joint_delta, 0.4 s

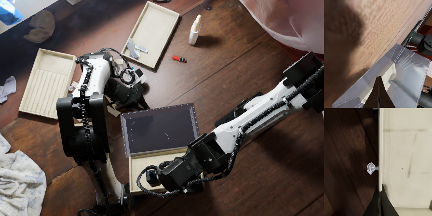R joints 92 80 47 -33 -18 36, -63 56 81, -33 38 -87, 78 -41 -47, 3. L joints -29 127 84 -81 43 22, 197 13 40, -69 -39 -60, -28 -62 73, 0. Camera 46 56 856, 15 -10 -98, -56 -83 0

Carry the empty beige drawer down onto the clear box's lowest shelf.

R500501500501500500497 L491482499503530499500
